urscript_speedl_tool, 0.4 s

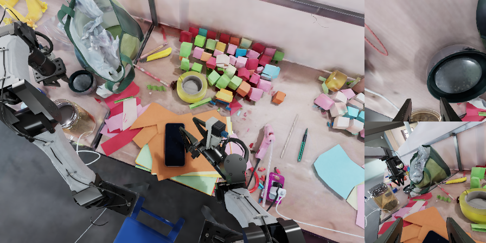R 25 595 157, -64 1 77, 72 35 60, 59. L -462 702 359, 3 100 -5, 90 -1 43, 37. Camera 768, 0 96 27, 100 0 0

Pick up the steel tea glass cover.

speedl(in_tool([0.000, 0.000, 0.000, 0.00, 0.00, 0.00]), a=5) # right
rq_move(89) # right
speedl(in_tool([-0.001, 0.001, 0.050, 0.01, -0.02, -0.03]), a=5) # left
rq_move(156) # left
